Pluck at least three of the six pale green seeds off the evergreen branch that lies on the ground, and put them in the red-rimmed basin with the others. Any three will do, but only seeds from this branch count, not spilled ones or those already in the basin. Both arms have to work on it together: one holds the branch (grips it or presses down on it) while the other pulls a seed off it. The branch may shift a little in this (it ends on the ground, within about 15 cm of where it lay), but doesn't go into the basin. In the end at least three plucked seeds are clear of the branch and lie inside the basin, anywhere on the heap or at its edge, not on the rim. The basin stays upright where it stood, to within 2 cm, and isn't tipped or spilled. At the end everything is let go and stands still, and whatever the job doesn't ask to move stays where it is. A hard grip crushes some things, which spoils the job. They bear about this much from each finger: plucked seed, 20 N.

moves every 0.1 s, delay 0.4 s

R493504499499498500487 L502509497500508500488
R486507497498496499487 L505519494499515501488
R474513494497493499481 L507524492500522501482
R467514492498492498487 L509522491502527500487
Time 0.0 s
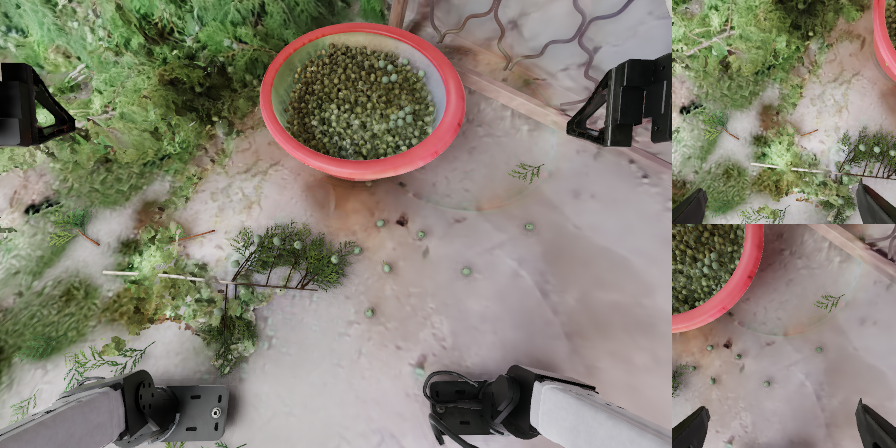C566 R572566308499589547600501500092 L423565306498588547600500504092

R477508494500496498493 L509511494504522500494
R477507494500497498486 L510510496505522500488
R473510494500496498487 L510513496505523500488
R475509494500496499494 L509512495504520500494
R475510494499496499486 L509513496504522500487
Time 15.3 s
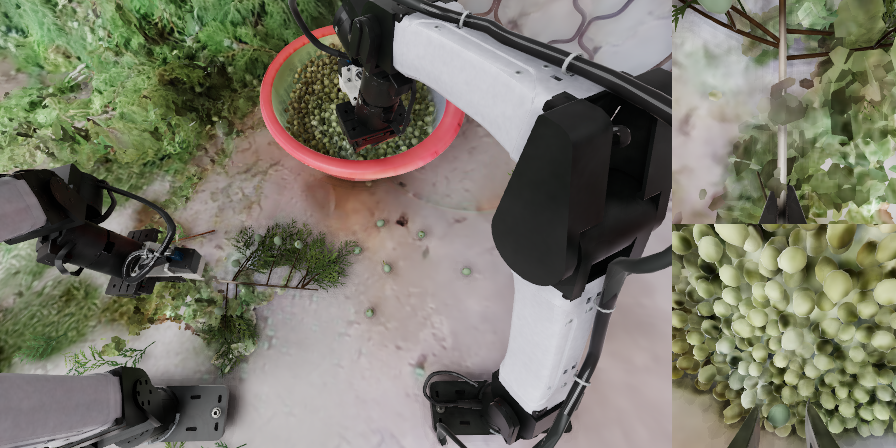C566 R513621343495599514593500537027 L436640286542591495492498400003

R499475501500496500500
R495457497501492501500
R490446492502490502500
R482457481503489502500
R475472473503490503500
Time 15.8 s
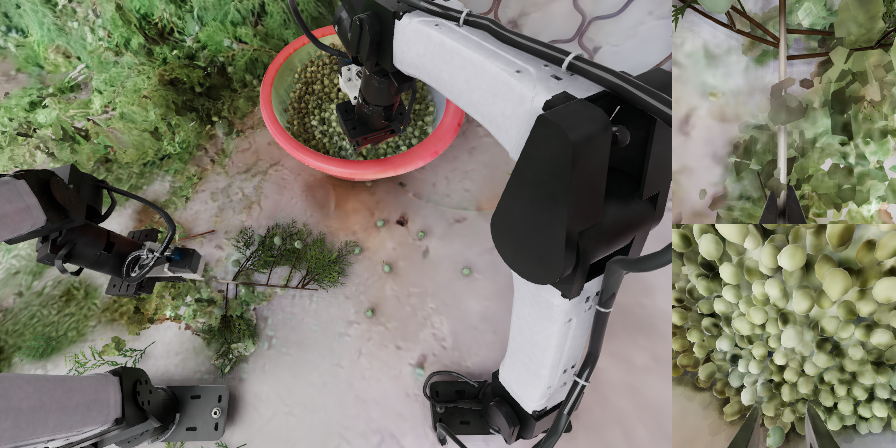C566 R514619342496599512592499538027 L436640286542591495492498400003

R470481461502489503500
R471481456502490503500
R473481457503491504500
R474484458503492504500
R482487470502496503500
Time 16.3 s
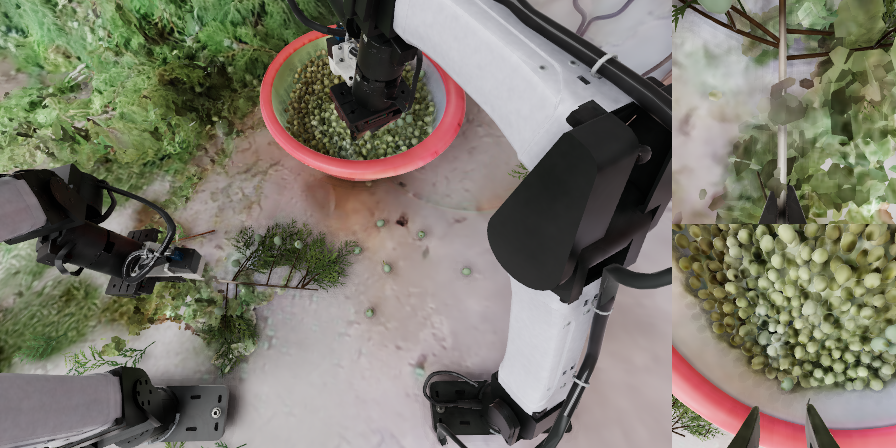C566 R509608335496599511587499549027 L436640286542591495492498400003

R482490470502497503500
R481493467502496503500
R477495459502494503500
R482491469502496503500
R485498473502497503500
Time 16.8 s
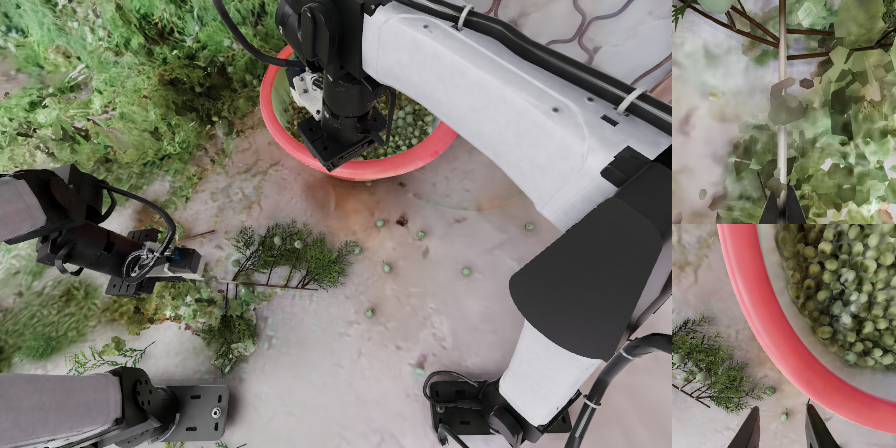C566 R500606322494599511581499559027 L436640286542591495492498400003

R486507473502497503500
R484514466501495502500
R488507473501497502500
R492507480501497503500
R494508486502498504500
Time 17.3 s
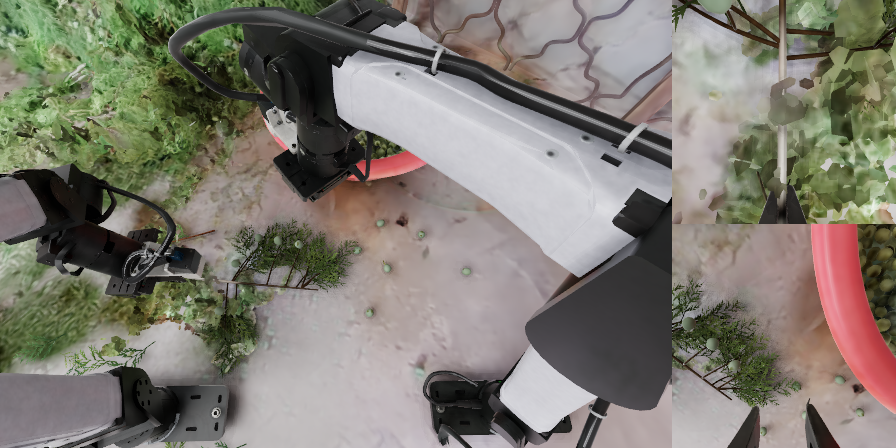C566 R493610311492599511575499566027 L436640286542591495492498400003

R494511485502497503500
R494509484501496502500
R494505486501497502500
R496500489501498503500
R496500491501498503500
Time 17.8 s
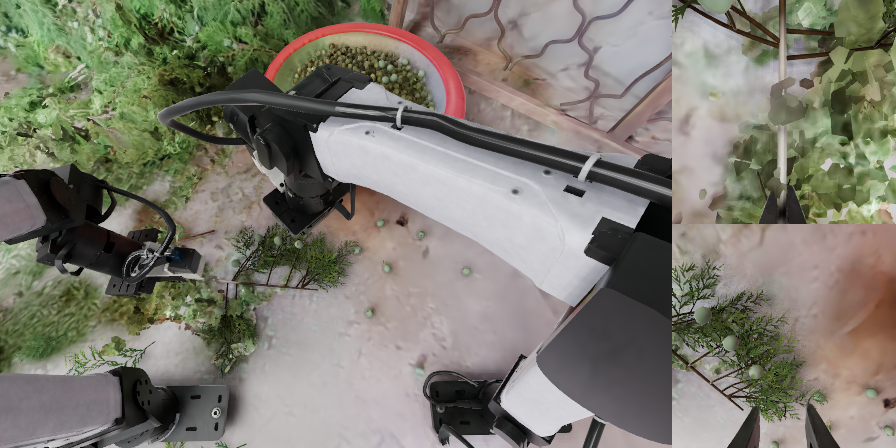C566 R489619304492599510571499570027 L436640286542591495492498400003

R497500491501498503500
R496500491501497503500
R496500490501497502500
R495500490501497502500
R496500491501497502500
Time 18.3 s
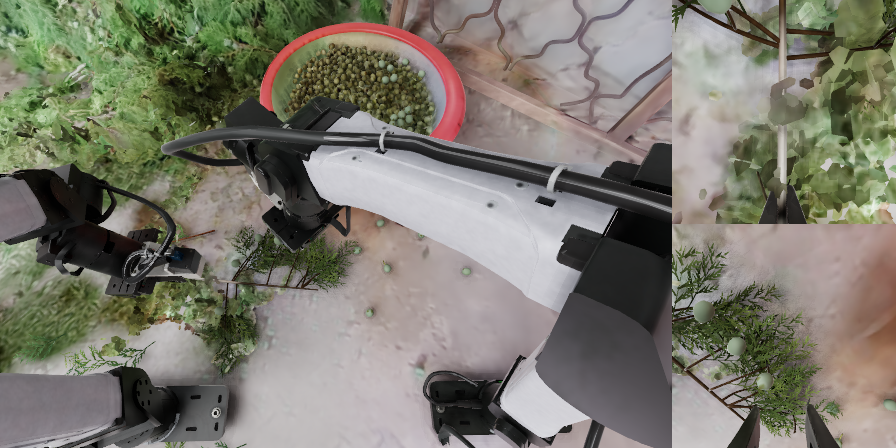C566 R488624302491599510570499572027 L436640286542591495492498400003

R497499492501498502500
R498497493
R497495493
R497494494
R497494494
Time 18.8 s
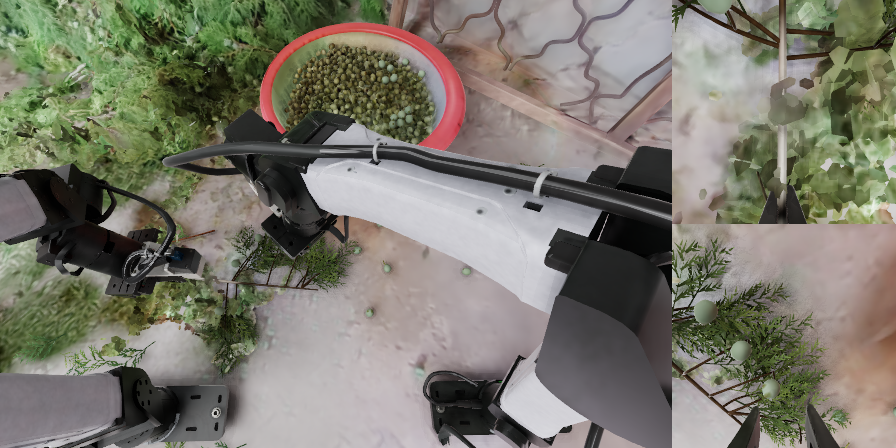C566 R488627301491599510569499573027 L436640286542591495492498400003

R498494496
R499494498
R499495499
R499497499
hold
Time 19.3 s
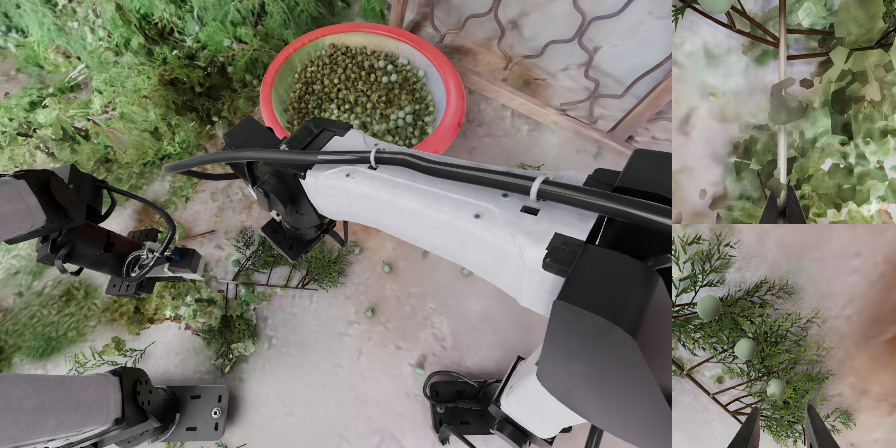C566 R487627300491599510568499574027 L436640286542591495492498400003

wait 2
R497507499
R494513500
R494519500
R497525500
R500529500497501497500
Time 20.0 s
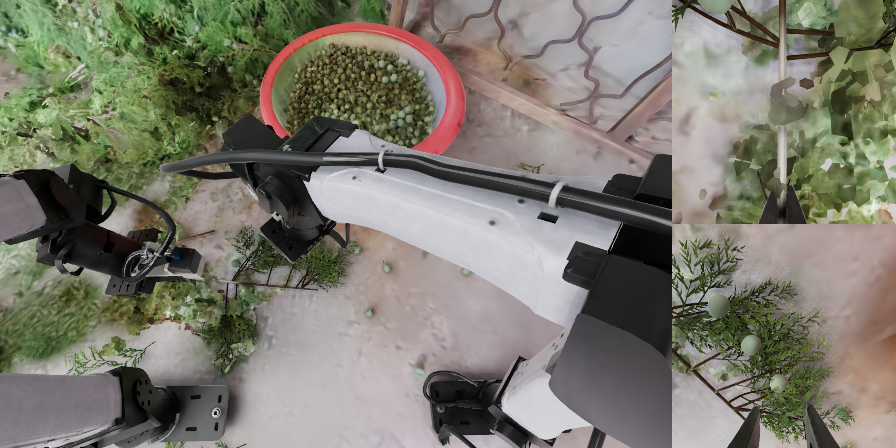C566 R487625300489599511568499574027 L436640286542591495492498400003

R502531499496501496500
R503525498496501496495
R503519498497501497495
R502515499497501497494
R503514499497501497494
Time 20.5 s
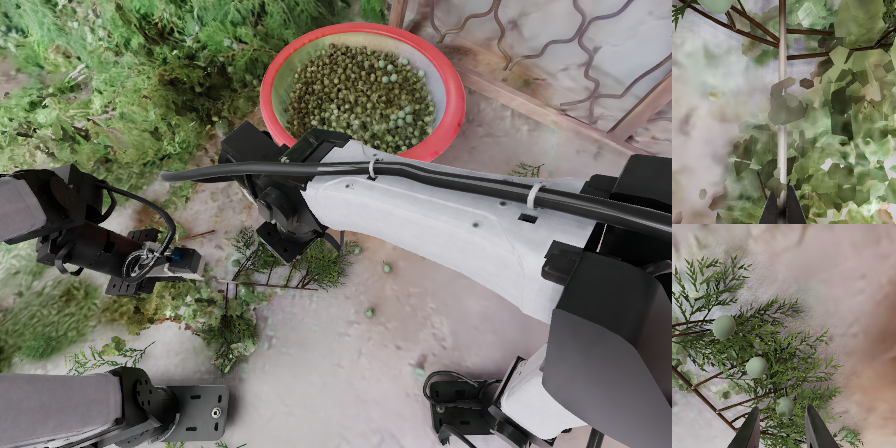C566 R484630301486598513567500574027 L436640286542591495492498400003

R503513499497501497494
R503513499497501497494
R502512499498501497495
R501508498
R501507499
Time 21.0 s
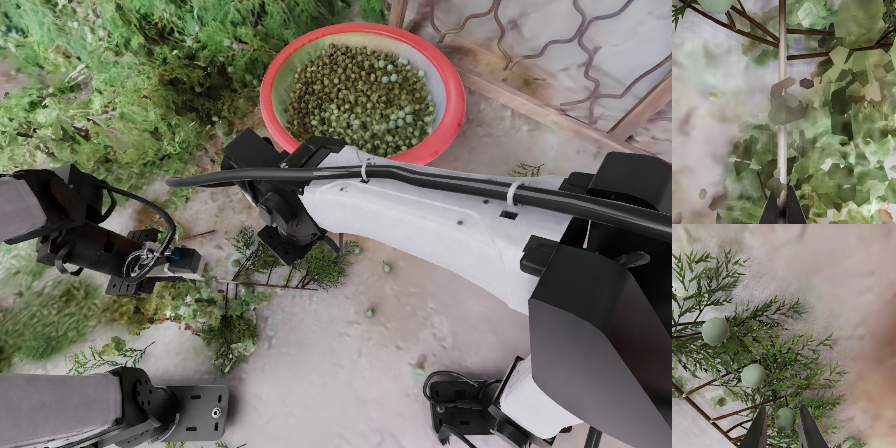C566 R484631301487598513567499574016 L436640286542591495492498400003

R501507499
R501507499
R501504499
R501500499
R501490499
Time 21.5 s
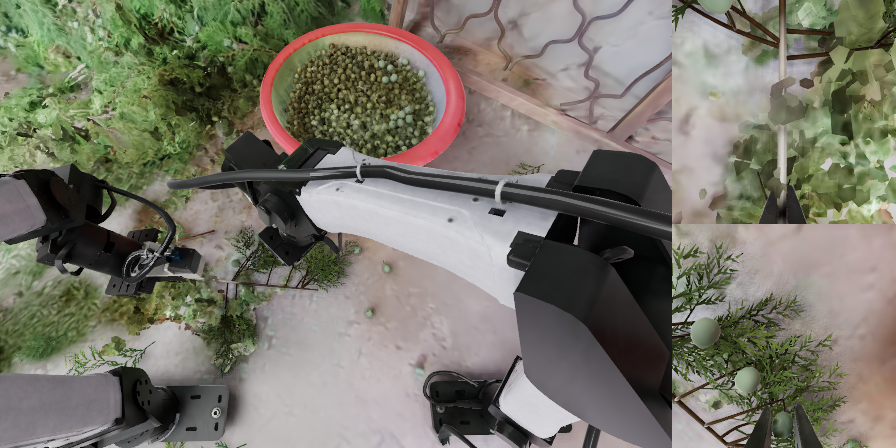C566 R485632301488598513567499574013 L436640286542591495492498400003

R501479499
R499463500
R498450502
R494457505503500504500
R491467507505500506500
R494476505504500506500
R495478504504500505500
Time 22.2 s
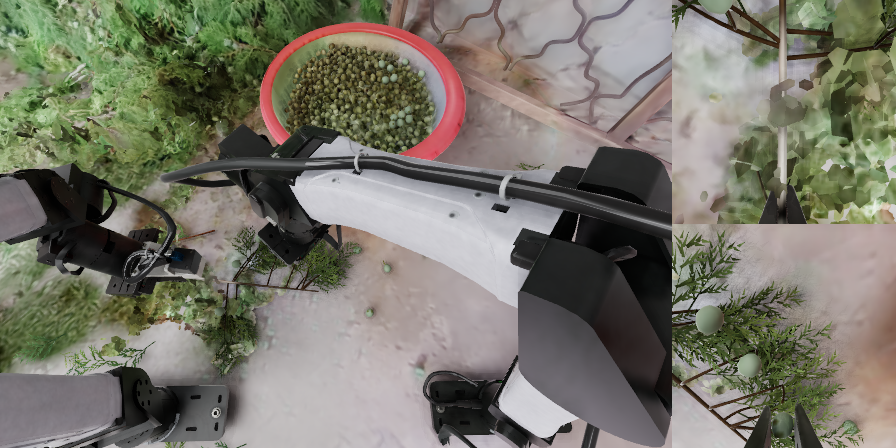C566 R487629299494599508567499574013 L437640286542591495491498400003

R495478504504500505500
R496478504504500505500
R496479504504500505500
R497483503503500504500
R498491502
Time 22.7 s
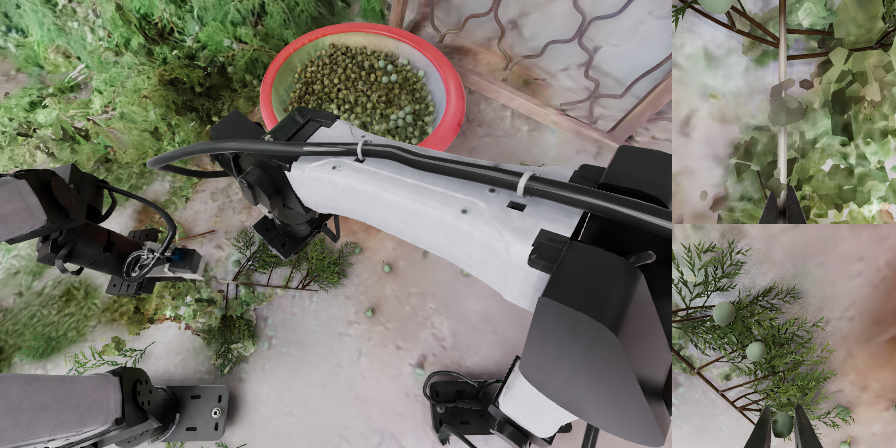C566 R486625300493599508567499574013 L437640286542591495491498400003

hold
R501502499
R501502499
R501502500
R501502500
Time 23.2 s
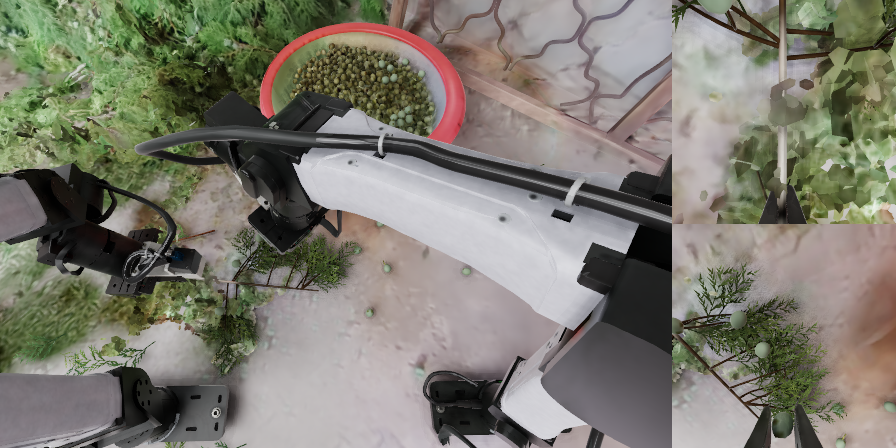C566 R484619301488599512567499574013 L436640286542591495491498400003

R501502499
R500502499
R501502499
R501502500
R501502500
R503491505500502500500
R505479510500505500500
R508464526501509501500
R511456542502513502500
R513468548502514502500
R513488547501512501500
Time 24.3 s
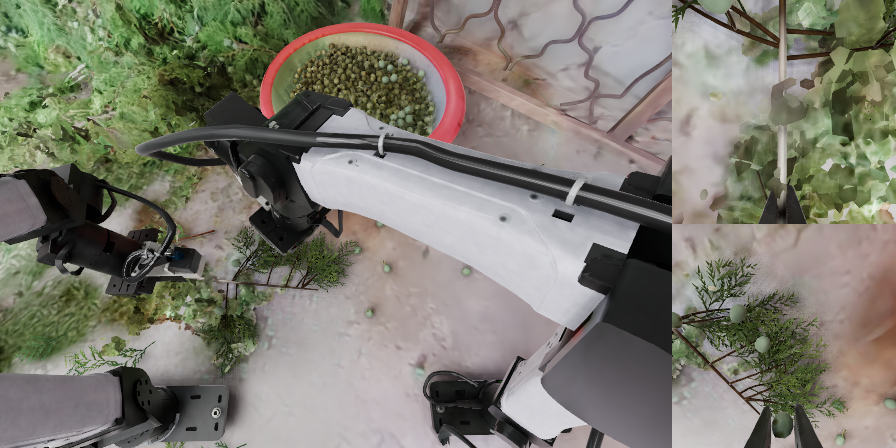C566 R486617300491599510568499574013 L436640286542591495492498400003

R514501542499510499500
R510506529498507498500
R509506530499506499500
R511506534499506499500
R514508541499508499500
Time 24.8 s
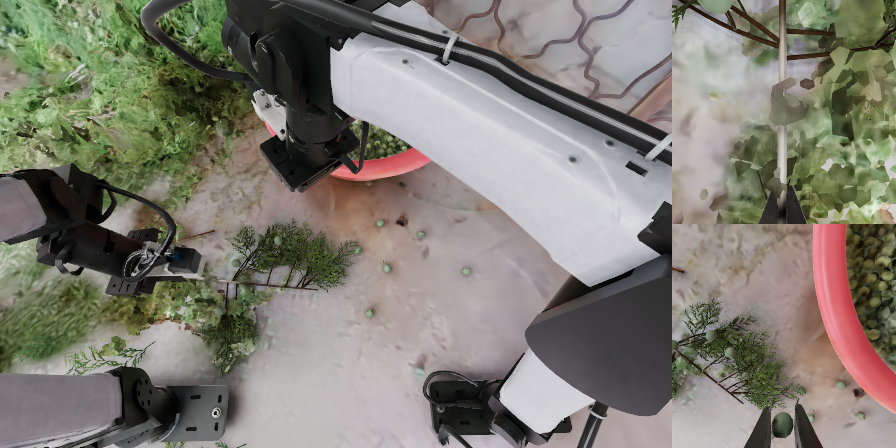C566 R492602317489598514579500561013 L436640286542591495492498400003

R512510533499506498500
R511513532500506500500
R512514535502506501500
R513515540503507501500
R511514533503505501500
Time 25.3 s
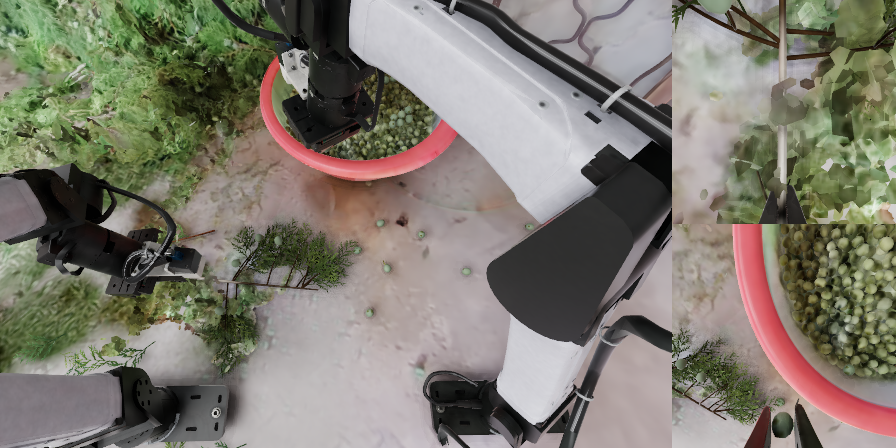C566 R498602331490598516586500551013 L436640286542591495492498400003

R506524522500503499500
R502530515498500498500
R502537512496500497500
R503539508494499496500
R504536506494499496500
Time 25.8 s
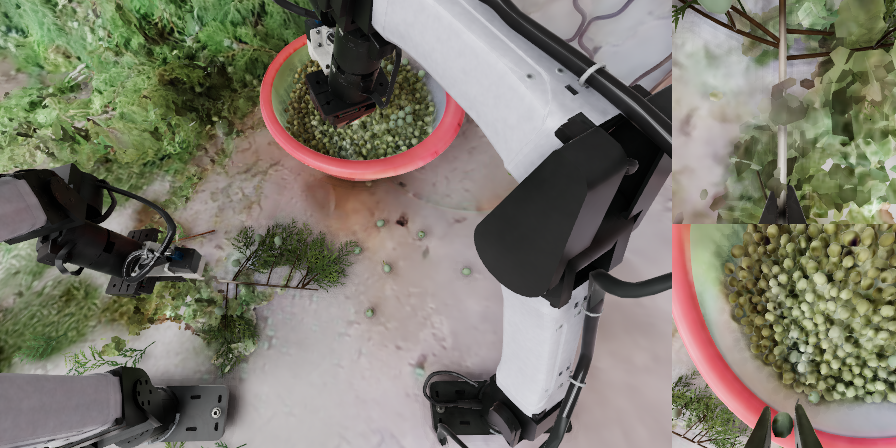C566 R503604342490597520590501543013 L436640286542591495492498400003

R504529505495499497500
R502526504497499498500
R501524503
R502526500497500498500
R503525499497500498500
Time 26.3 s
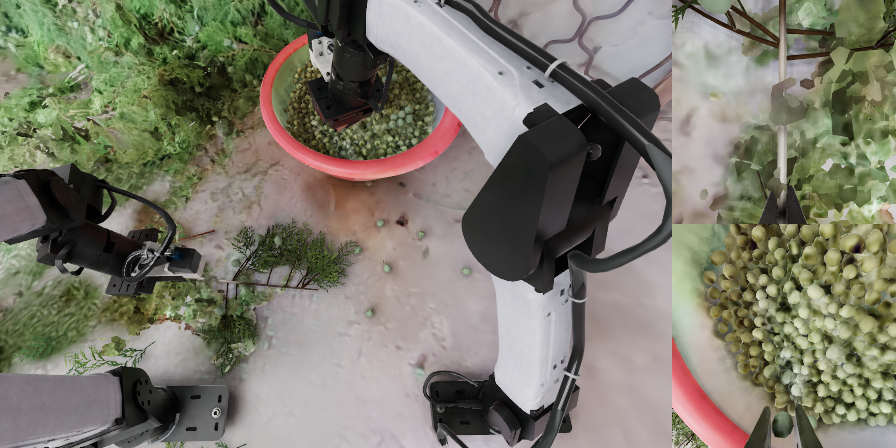C566 R503612345492598517590500543013 L436640286542591495492498400003

R502523500497500498500
R503522500497500498500
R502519501
R503518500498499498500
R503517500
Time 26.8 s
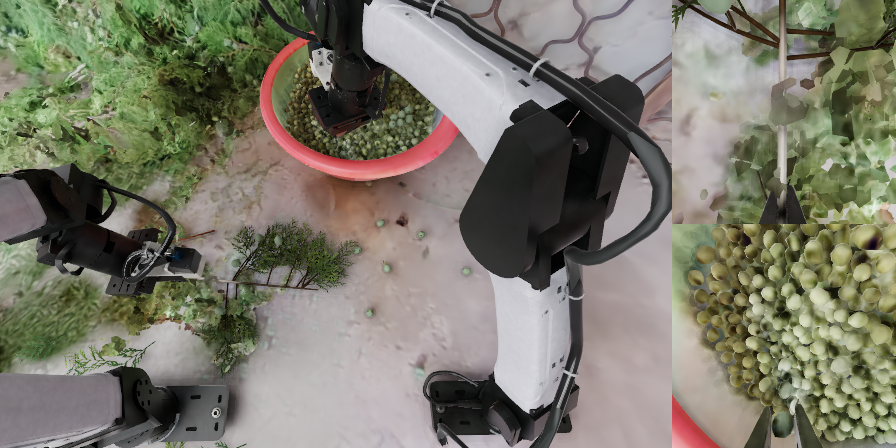C566 R503616345492598517590500544013 L436640286542591495492498400003

R503516499497500498500
R502513500
R502512501
R502512501
R502510501
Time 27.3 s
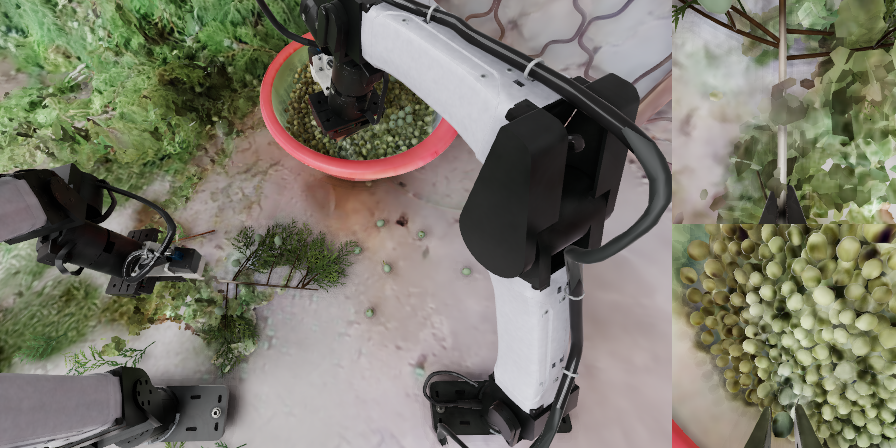C566 R503618345492598517590500544013 L436640286542591495492498400003

R501506500
R501502500
hold
hold
R500501500501500500514
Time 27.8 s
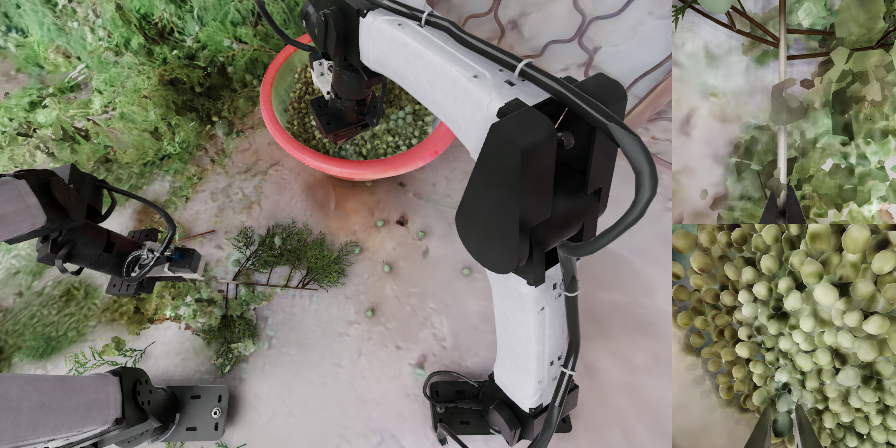C566 R503621345493599515590500544013 L436640286542591495492498400003

R500501500500500500514
R501500499500500500508
R500498500
R501498500
R501498500
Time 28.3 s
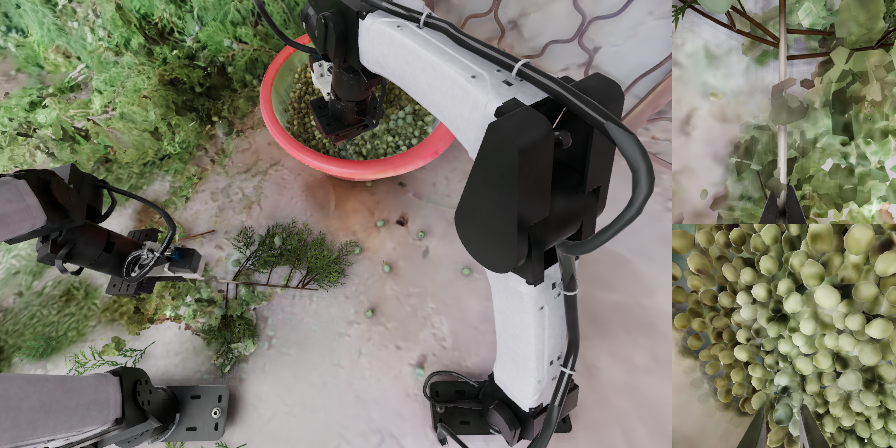C566 R503621345493599515590500544026 L436640286542591495492498400003

R500486500501498500500
R500474500501496500500
R494456495505493502500
R487443493509490505500
R482452479506490503500
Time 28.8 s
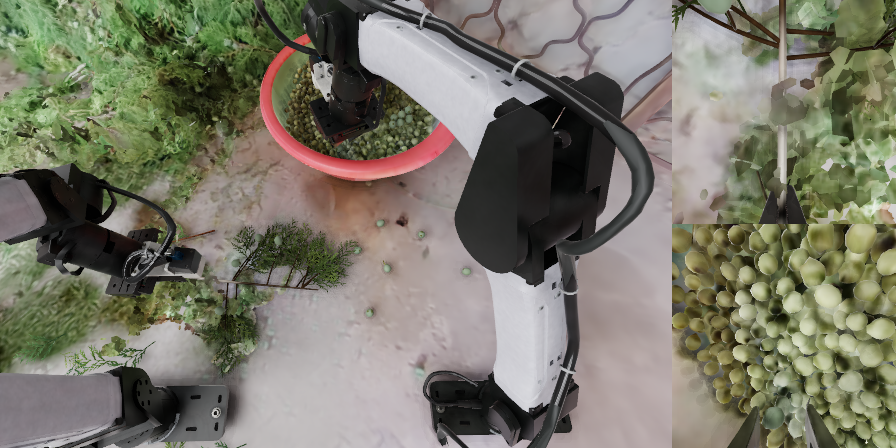C566 R503621345493599515590500544027 L436640286542591495492498400003

R474455471504490503500
R468462464502490502500
R469472463502490502500
R471477463503492503500
R474479461504493504500
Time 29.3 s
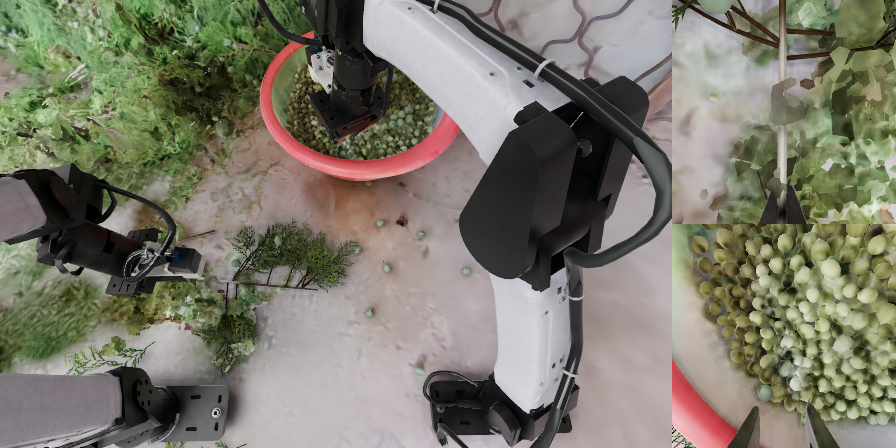C566 R502611339494599513585499552027 L436640286542591495492498400003

R482481473504496504500
R482486472503497503500
R481492470502496503500
R476494463502495503500
R476500462503494503500
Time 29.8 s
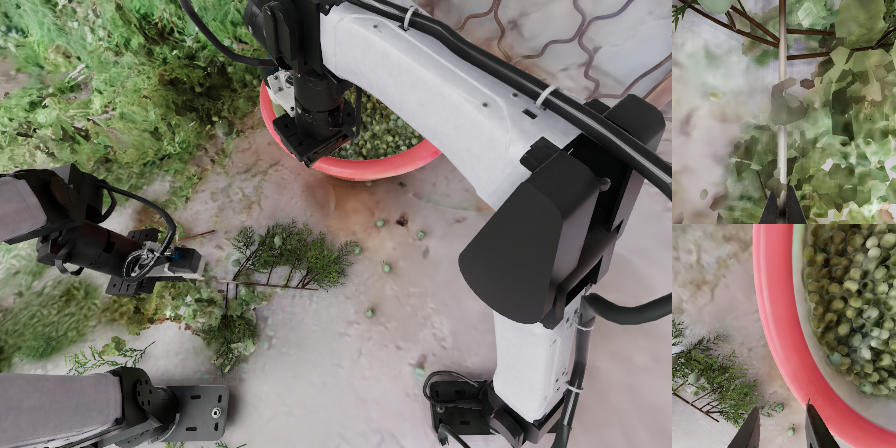C566 R491607324493599510577499564027 L436640286542591495492498400003

R478506465503495503500
R482511467502495503500
R485515474502495502500
R489514480502496502500
R491510485502497503500
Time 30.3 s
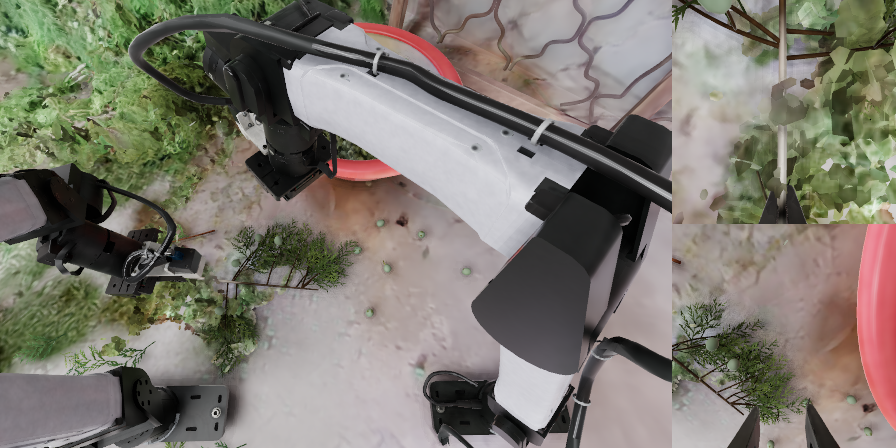C566 R484611313492599509572499570027 L436640286542591495492498400003

R493505489502498503500
R493501490502498503500
R493495493502498503500
R493495493502498503500
R493495495503498504500
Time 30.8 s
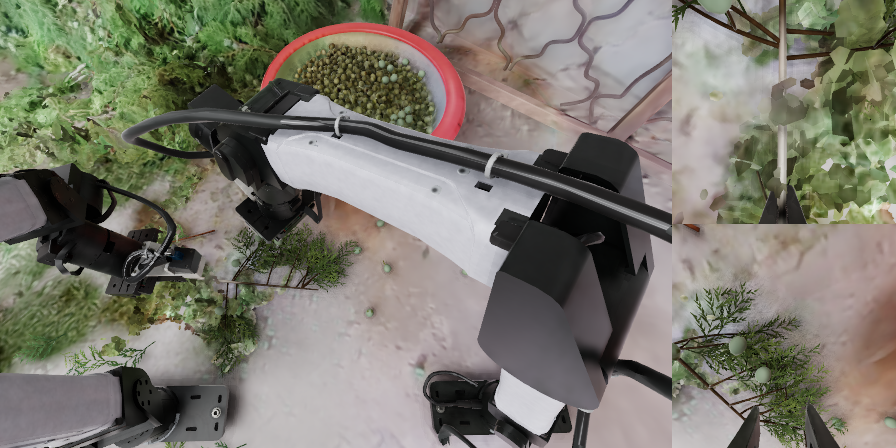C566 R480622304492599508566500575027 L436640286542591495492498400003

R494497494502498503500
R495497494502498503500
R493496494502497503500
R494497494502497503500
R493494495502498503500
